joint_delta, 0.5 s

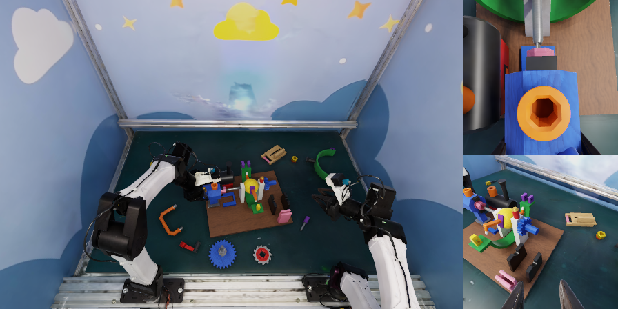R joints -18 46 36 -32 -51 -35, 251 -249 208, 69 59 -41, 65 -76 0, 33. L joints -12 96 70 -51 29 63, 316 149 111, 8 -50 -86, -99 -17 0, 57. Camera -132 60 879, 64 -2 -77, -1 -100 2

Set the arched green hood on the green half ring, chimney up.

R500500500499500500499 L494504492521500490487
